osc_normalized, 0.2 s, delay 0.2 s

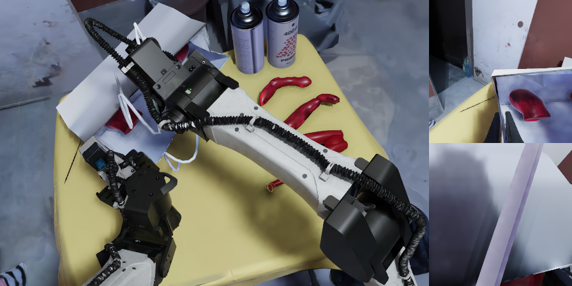R 461 34 219, 69 -2 -72, 40 -82 41, 76. L 385 205 183, 86 49 -10, 51 -85 15, 6. Camera 9 -10 861, 45 3 -89, -19 -97 -12

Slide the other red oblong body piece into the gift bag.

[-0.004, -0.001, 0.003, 0.000, 0.000, 0.000, -0.46, 0.000, 0.000, 0.000, 0.000, 0.000, 0.000, 0.99]
